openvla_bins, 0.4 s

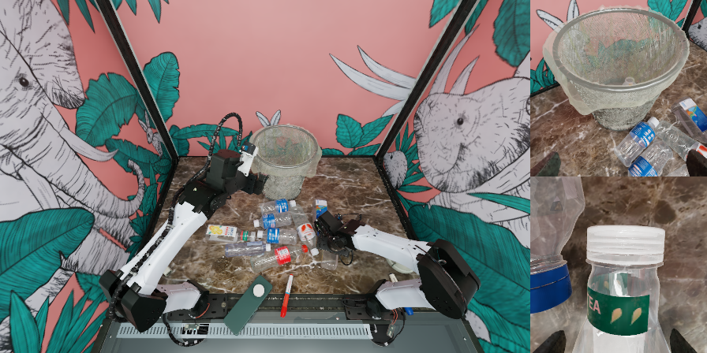R 265 285 867, 9 43 90, 96 22 -19, 74. L -38 -15 713, 44 -26 86, 86 38 -33, 90. Camera 877, 0 -65 -76

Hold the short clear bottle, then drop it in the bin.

127 127 128 128 128 128 205 128 128 128 128 128 128 255
